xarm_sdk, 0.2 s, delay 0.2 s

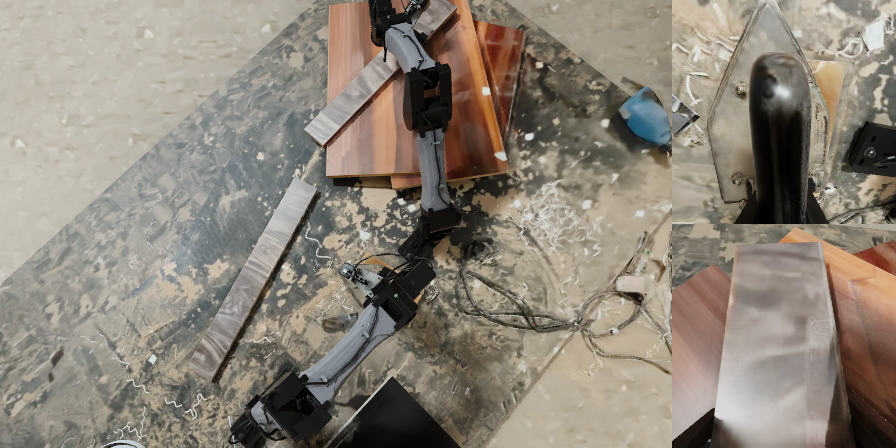R 427 -711 72, -9 -77 -63, -99 2 12, 79. L 1 -101 112, 11 -12 -99, 25 -96 14, 24. Camera 61 -2 1062, 14 -14 -98, -72 -69 0
right.set_servo_cartesian([427.3, -710.8, 71.8, 169.3, -49.8, -83.1])
right.set_gripper_position(730)
left.set_servo_cartesian([0.8, -101.3, 111.7, 171.8, -4.2, 15.5])
left.set_gripper_position(220)

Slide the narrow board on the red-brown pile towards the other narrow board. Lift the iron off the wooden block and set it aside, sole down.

right.set_servo_cartesian([421.8, -696.7, 84.2, 170.2, -47.3, -83.3])
right.set_gripper_position(668)
left.set_servo_cartesian([6.1, -96.2, 157.6, 168.7, -3.9, 15.0])
left.set_gripper_position(91)
